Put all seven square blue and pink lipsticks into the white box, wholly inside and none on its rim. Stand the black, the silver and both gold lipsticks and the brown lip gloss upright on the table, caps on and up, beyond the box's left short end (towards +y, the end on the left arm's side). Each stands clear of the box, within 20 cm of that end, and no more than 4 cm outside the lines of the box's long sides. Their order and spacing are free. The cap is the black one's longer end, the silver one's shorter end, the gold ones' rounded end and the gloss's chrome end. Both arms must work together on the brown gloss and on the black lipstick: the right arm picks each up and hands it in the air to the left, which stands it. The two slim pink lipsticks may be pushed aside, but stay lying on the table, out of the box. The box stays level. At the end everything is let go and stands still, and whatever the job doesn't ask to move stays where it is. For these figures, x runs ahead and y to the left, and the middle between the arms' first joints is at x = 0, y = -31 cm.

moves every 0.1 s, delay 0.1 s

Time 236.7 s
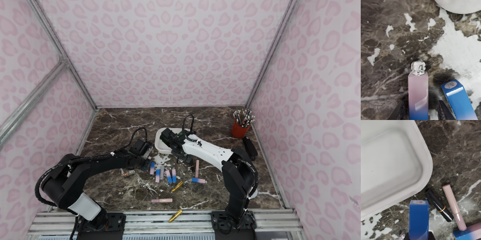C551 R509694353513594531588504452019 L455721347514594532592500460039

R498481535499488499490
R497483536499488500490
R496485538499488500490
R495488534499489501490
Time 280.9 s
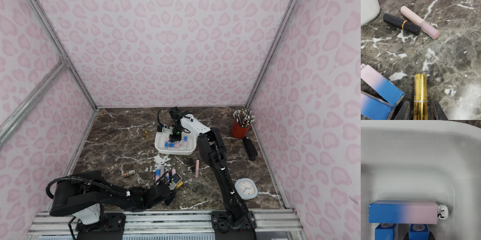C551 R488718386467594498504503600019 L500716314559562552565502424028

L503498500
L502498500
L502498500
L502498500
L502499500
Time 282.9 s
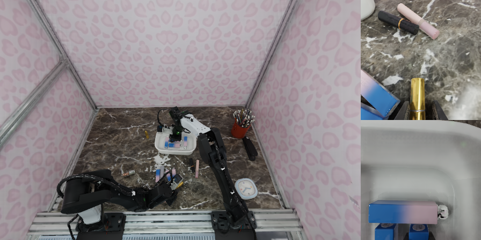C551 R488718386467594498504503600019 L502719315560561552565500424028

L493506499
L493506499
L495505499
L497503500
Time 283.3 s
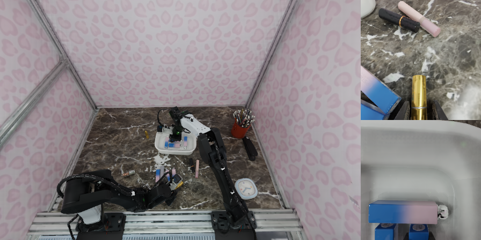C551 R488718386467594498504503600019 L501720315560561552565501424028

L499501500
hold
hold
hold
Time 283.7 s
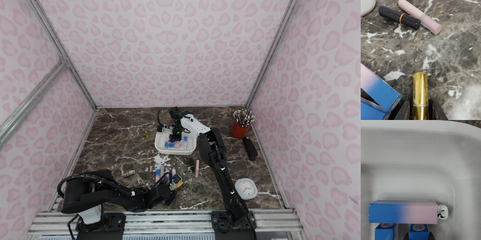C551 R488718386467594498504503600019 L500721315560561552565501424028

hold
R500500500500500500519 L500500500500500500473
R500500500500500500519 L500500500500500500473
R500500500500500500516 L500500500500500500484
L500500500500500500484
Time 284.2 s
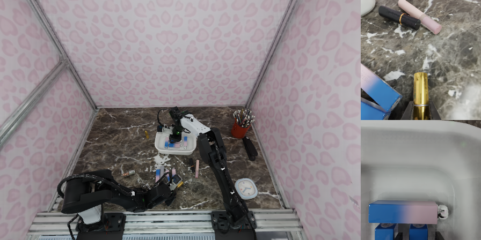C551 R488718386467594498504503600036 L500721315560561552565501424017

L500500500500500500484
hold
R500493500 L500489500
R500486500 L500478500
R501476498500502500500 L500460500498498499490
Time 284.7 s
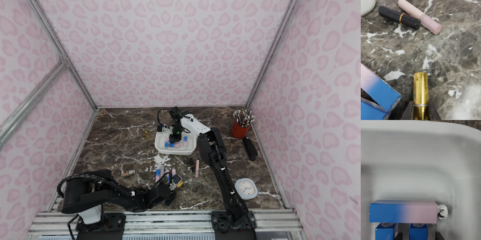C551 R488717386466594499504503600036 L500720315559562551565502424017

R503471495499504499500 L503443500497497497490
R507462489498508499500 L503437501492491495490
R510450486499512499500 L498443501486486495490
R511440483500515499500 L487455506482483496490
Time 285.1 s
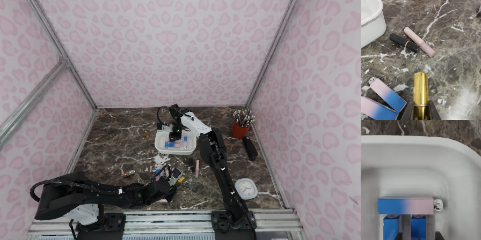C551 R489712385467595498507504600036 L502703316562559552567495426017

R513439480499517499500 L477462511480481497490
R516447476497518498500 L468469519479480497490
R517456472495518497500 L466470523478480495490
R517463470494518496500 L466475525479481494490
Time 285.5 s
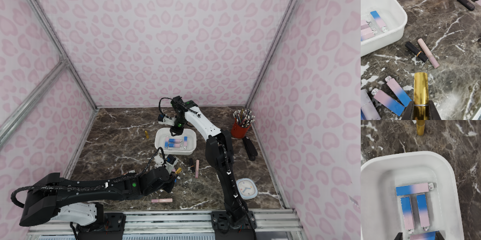C551 R493690382467594506525502597036 L496688324554565553580478445017

R516465469494517496500 L467479523480483493490
R512474474495513497500 L476484514484488494490
R513477472496513498500 L478484514484489493490
R516479470497513498500 L478482517484488492490
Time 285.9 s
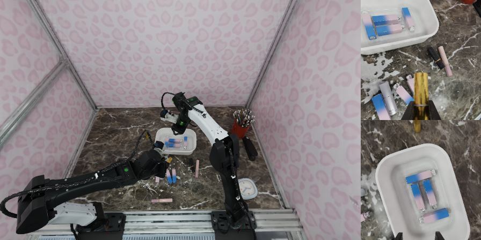C551 R497681376470595507537504593036 L488685332549571551587468462017

R514483473497511498500 L481481517487489492490
R514488472499512498500 L480482518487489491490
R516498470499513498500 L479484518486489491490
R514504473498511498500 L481485516488490492490
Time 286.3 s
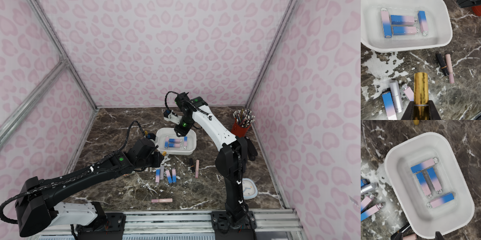C551 R502677368473596508547506588036 L480682341546574548588458479017

R511506479500512500500 L481486519487489492490
R510510483502513501500 L481489519485489492490
R508512484502511500500 L483491517487490493490
R507512486502512500500 L481490518487489492490
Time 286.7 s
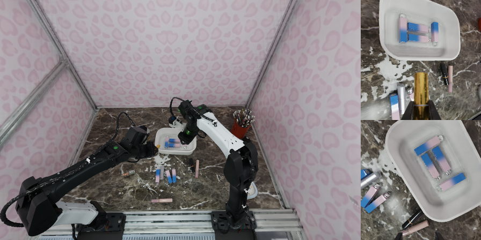C551 R508680359477597506557508582036 L472680350545577546587451497017

R505513488504513501500 L480491518486489492490
R505513489503511500500 L484491517487490492490
R505515489503512500500 L481491519486489492490
R504515492503513501500 L481492519485489491490
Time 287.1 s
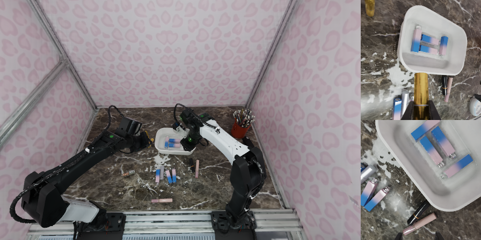C551 R511685354480598508566507575036 L464679359543579543583447514017

R504515492502511501500 L484491516487490492490
R504515492502512500500 L481493518487489492490
R504515493503513500500 L481494517485488492490
R503513493503511500500 L484494516487490492490
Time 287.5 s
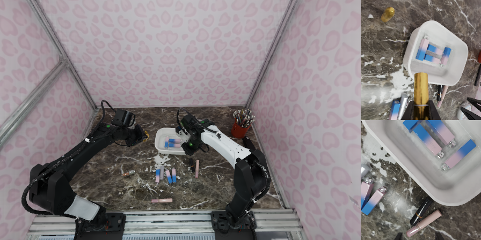C551 R513691351482598509574507567036 L457678367544581539577444530017

R504514492503513500500 L481496518486488492490
R504515493503514500500 L481497517484487491490
R503513494503512500500 L486496513486490492490
R503513494502513500500 L483499515485488492490
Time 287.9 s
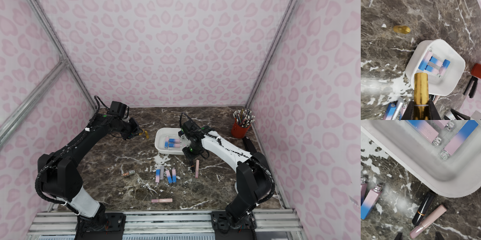C551 R515696347485598510581506558036 L449679377544583536568444547017

R503514495503514500500 L482501515483487491490
R505517492502516499500 L479504521481484490490
R506518492502517499500 L477508521480482489490
R505516494502518499500 L480512515478481489490
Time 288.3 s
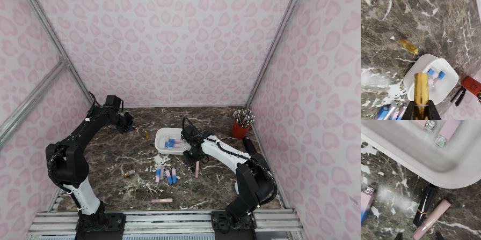C551 R517701344488599511588505547036 L441681386545584531556447563017

R505514495502518499500 L484513513478481488490
R504512496502517499500 L487515510478481488490
R504511496502516499500 L489517509478481488490
R504511496502515499500 L492519505478481488490
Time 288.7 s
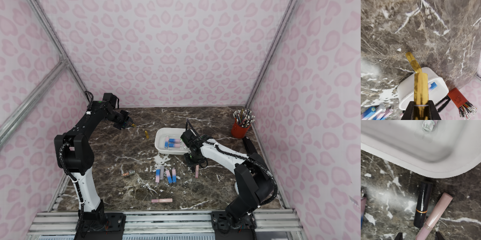C551 R518706342492599512595504531036 L433689395547585524536457583017

R504510496502513499500 L494520503478480488490
R503508497502509499500 L497520500478480488490
R502505498502506499500 L499520499478480488490
R501503499502503499500 L501518498478479488490
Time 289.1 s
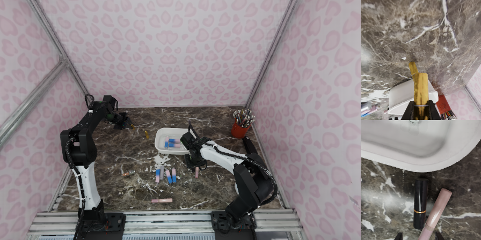C551 R519708341493599512598504522036 L429698398551584518516470594017

R501503499502502499500 L502518496478479487490
R501503498 L503516496478479488490
R502503498 L504514496479480488490
R502502499 L505510495483484490490
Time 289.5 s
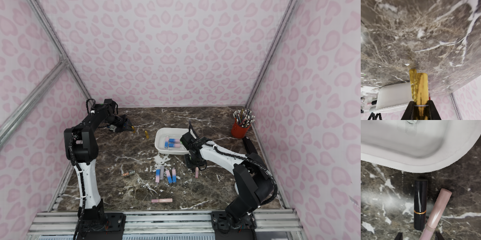C551 R519708341494599513598504521036 L428705398555583514498485599017

L505507495487488492490
L505506494490491494490
L504509492490493494490
L504510491490494495490
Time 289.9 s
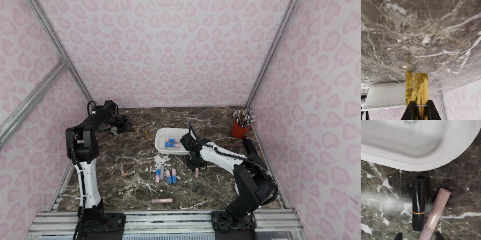C551 R519709341494599515598503520036 L429708399557581514487492599017

L503510492491496496490
L503510492492497496490
L504511491492497496490
L504509491493497496490
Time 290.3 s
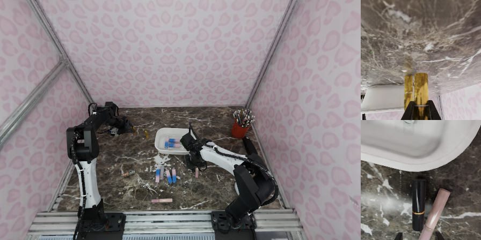C551 R519709341494599515598503520036 L428710399558580514485494599017

L504507491493498497490
L503504492493498497490
L503502491493498497490
L503502491493498497490
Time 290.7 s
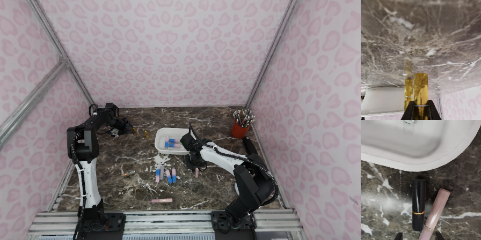C551 R519709341494599515598503520036 L429712399558580514484494599017

L503501491493498497490
L503501491494498497490
L503501493495499498490
L502500495497500499490
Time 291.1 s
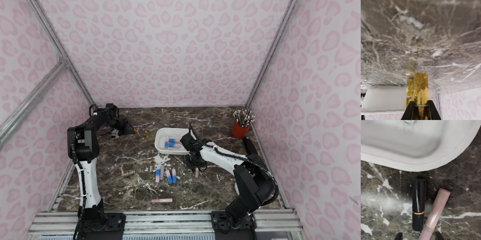C551 R519709341494599515598503520036 L429712397559580512483498598017

L501500497
hold
hold
L500498502
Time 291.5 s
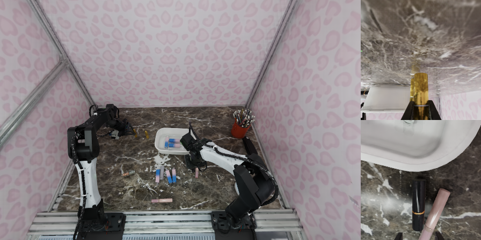C551 R519709341494599515598503520036 L429712396560580510483501598017

L500498502
L500498502
L500499502
L500498502
L500499502
L500499502
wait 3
R499505502500500500489 L500504501
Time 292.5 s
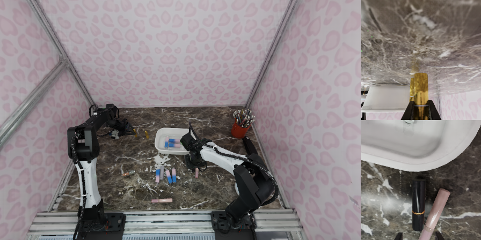C551 R519709341494599515598503520036 L429712396560580510483501598017

R498509504500500500489 L500507501
R497511505500500500494 L500508500
R497512506 L500510499
R498514505 L501511497
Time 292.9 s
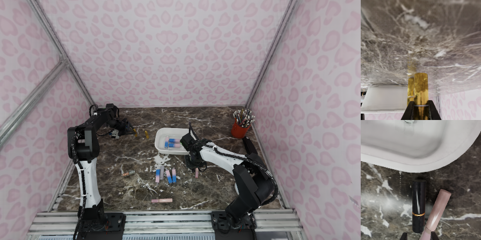C551 R519710342494599515598503520026 L429712397560579511483499598017

R498514505 L501513496
R499512505 L501512495
R499511505 L501511495
R499512504 L501509495
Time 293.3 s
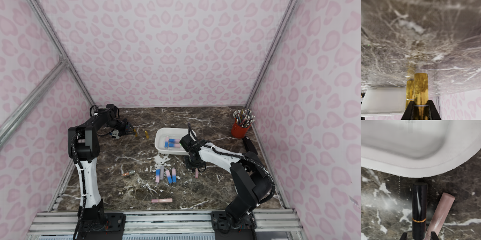C551 R519712342494599515598503520026 L429714398560579512482498598017

R500511504 L501508495
R500509504 L501508494
R500506504 L501508494
R500505504 L501507495
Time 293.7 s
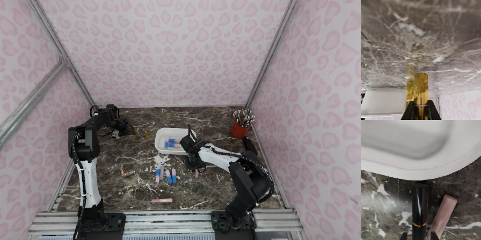C551 R519714342494599515598503520026 L429714397560579512482499598017

R500505503 L501504497
R500505503 L500502499
R500504502 L500502499
R500503502
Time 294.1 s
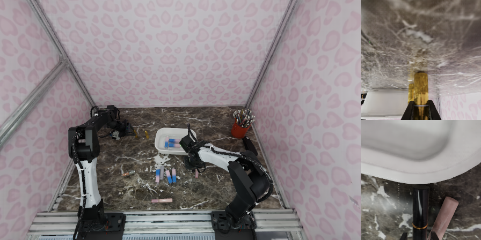C551 R519715342494599515598503520026 L429715397560579511483500598017

hold
hold
hold
hold
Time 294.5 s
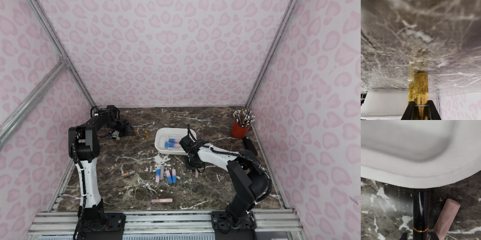C551 R518715343494599515598503520026 L429715397560579511483500598017

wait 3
R500504500
R500507500
R500509499
R501509499
R500509500
R499509501
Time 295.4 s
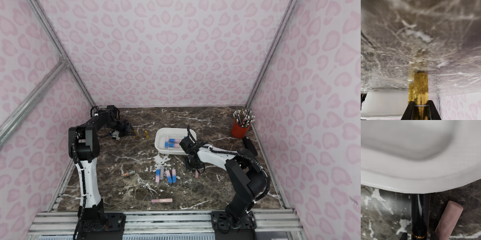C551 R519718342495599514598502520026 L429715397560579511483500598017

R499508501
R499505500
R499502500
hold
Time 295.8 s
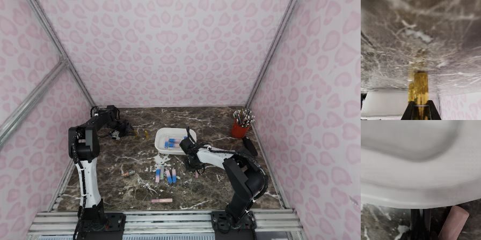C551 R519720343495599515598502520026 L429715397560579511483500598017

hold
hold
hold
hold
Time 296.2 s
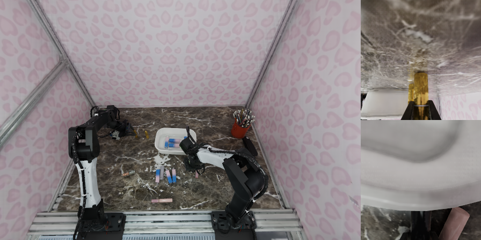C551 R519720343494599515598502520026 L429715397560579511483500598017

hold
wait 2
R500500500500500500474 L500501499499499500530
R500499500500500500474 L500501499499499500530
R500499500500500500481 L500500500500500500524
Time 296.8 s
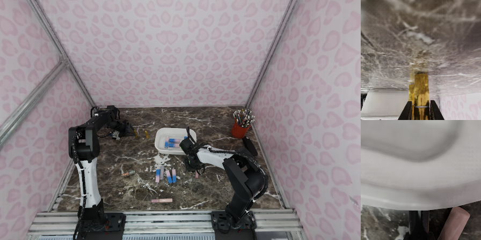C551 R519720343494599515598502520019 L429718396560580509483502598044

R500499500500500500481 L500492504
R500499500500500500481 L500487506504500499500
L501487506504500499500
R500492500 L497477505504500499500
R499484500 L493468504504500499500
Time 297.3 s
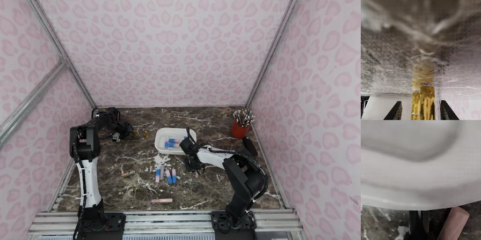C551 R519720343494599515598503520019 L429719395560580508483504598045

R493475500499499503490 L486452502505500499500
R485466501500498506490 L480440499507501499500
R476461502499496512490 L484436488514504499500
R470461499498494515490 L493437478520507498500
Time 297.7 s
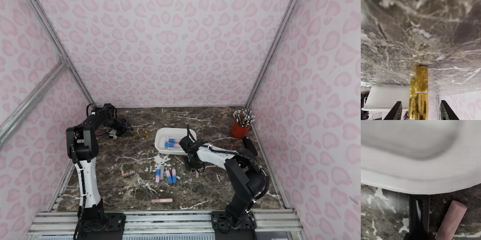C551 R517715343492599513598506521019 L424707396559580512482498598045

R466466496496492517490 L507450467522510498500
R465469494495491518490 L516462467525511497500
R472475495496492515490 L514477481521509498500
R470475495496492516490 L516482483523509498500
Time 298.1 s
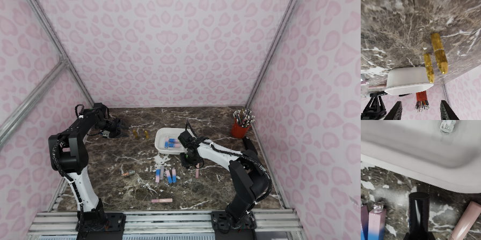C551 R509708343478597508595519525019 L426695384561577519489485598045

R468474495496491517490 L518482484527510498500
R473477497498493514490 L517484486523509498500
R471477498498492516490 L519479486526509498500
R469478497497491517490 L520479487529510498500
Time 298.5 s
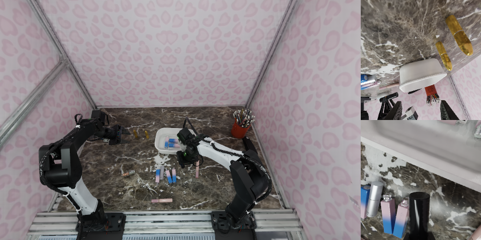C551 R503704341466594502590532529019 L430693375563573526496470595045

R464475498496490520490 L524483477530511497500
R462474499496490522490 L525480478532512497500
R462477499495489523490 L524478482534512497500
R463478498495489523490 L523479484535512497500
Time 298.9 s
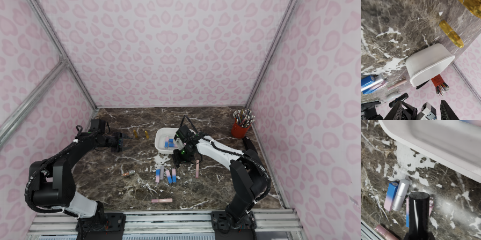C551 R495699340452587494582547533019 L436692365567566535503451587045

R463477499496489523490 L523480485535512498500
R465476501496490524490 L522480485535512498500
R466476502496490525490 L521479487535513498500
R467476502496490525490 L520479487536513497500
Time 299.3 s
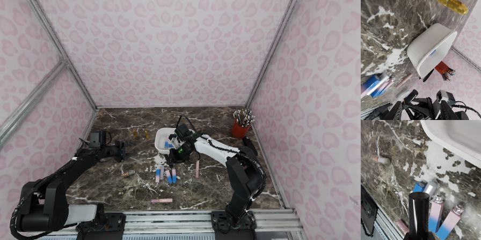C551 R487696338438577484569563535019 L443691356572555543510431571045

R469476502497489525490 L520479488536513497500
R470475501497489525490 L519479487536513497500
R472475502497489526490 L518477489537512498500
R473476502497489526490 L517476489538512498500
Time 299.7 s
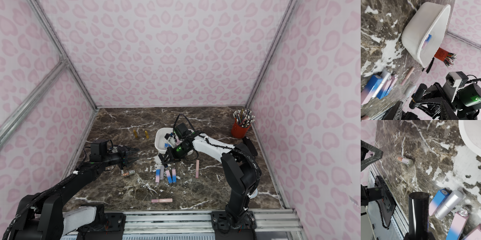C551 R481693338426562474553577535019 L448690349578542547515415551045

R479479502499492521490 L512477495531509498500
R481478502499492521490 L511477495530509498500
R483478502499492520490 L510476496530509498500
R485482502498492518490 L510480494528509498500
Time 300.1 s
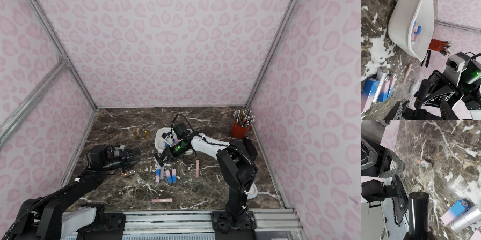C551 R476690338418547466536587534019 L452688345582530548517406529045

R487484502498493517490 L510480493527509498500
R487482503499493517490 L509481494527509499500
R487481503500493518490 L509482493527509499500
R490483503500494514490 L507483495523507499500
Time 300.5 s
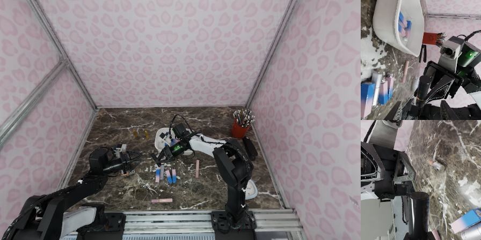C551 R473690337416538461526591532019 L454687343585522547517403515045

R491484503500495513490 L507483494522507499500
R491483503500495513490 L507483493522507499500
R491484503501496513490 L506485493520506499500
R493487503500496510490 L505486494516505499500
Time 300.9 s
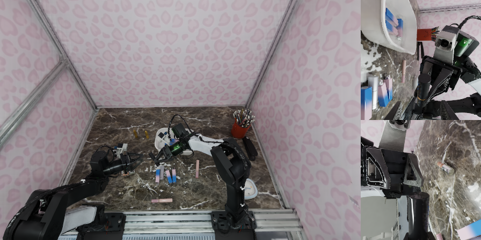C551 R472688338414530458518593532019 L455686342588516545517401502045

R494488502500497508490 L504485496514504499500
R496491501499498506490 L503486497512503500500
R496491502500498505490 L502489497511502500500
R497491501500498505490 L502490497510502500500
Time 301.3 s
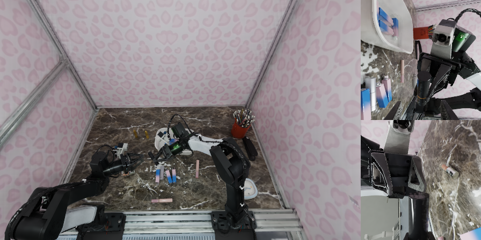C551 R471688338414527458514594532019 L456685341588513545517401497045

R497492501499498505490 L502490497508502500500
R497492501500498504490 L501492498506502500500
R498494502500499503490 L501494499504501500500
R499496502 L500496500
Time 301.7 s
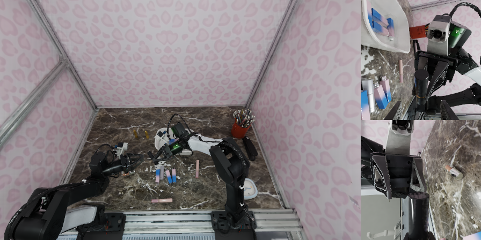C551 R470686338413524456510594532019 L456683340589511544517402490045

L500498501
hold
hold
hold
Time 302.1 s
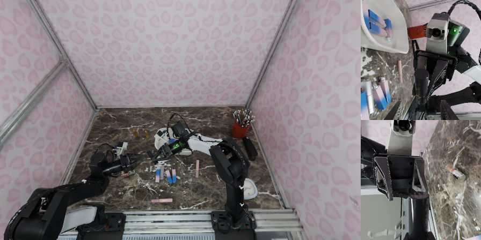C551 R470685338413523456509594532019 L456683340589510543516402488045

L507501504
L514502508
L517503511
L515501516500496499500
L510496517501495499500
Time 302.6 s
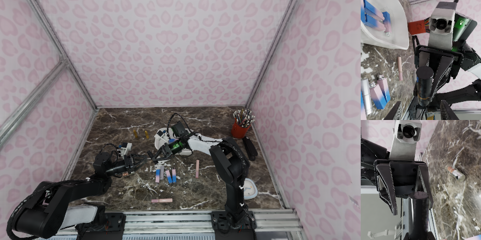C551 R470685338413523456509594532019 L461685339591511540517402489045

L508495516501495498500
L506495516501495499500
L507497514500496499500
L505498513499496499500
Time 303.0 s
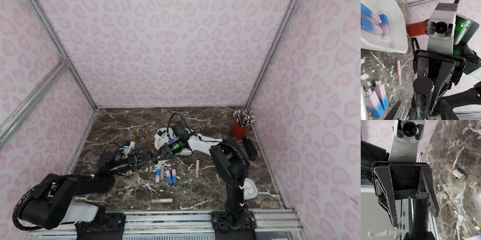C551 R470685338413523456509594532019 L465684342591510541517402487045

L505498512499496499500
L506499512499496499500
L505499511499497499500
L502499510499497499500
